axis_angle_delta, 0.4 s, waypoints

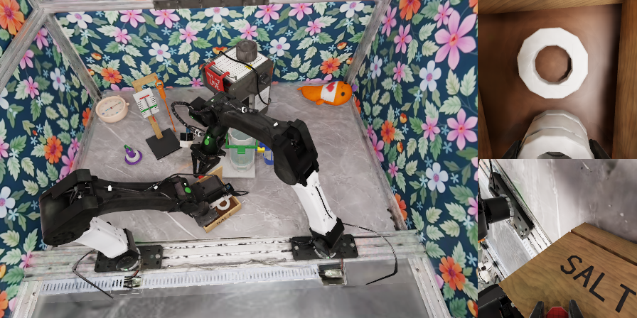R 212 75 157, -50 44 -74, 49 -56 -67, 16. L 133 62 31, 20 -14 -97, -86 -51 -10, 49. Camera -188 -35 875, 53 -2 -85, -5 -100 -1

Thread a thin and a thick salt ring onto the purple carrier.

right position: 0.0 0.0 0.0; rotation: -0.55 -0.62 -0.56 0.1; gripper: 0.2
left position: -1.6 -0.4 7.0; rotation: -0.42 -0.77 0.48 1.4; gripper: 3.6
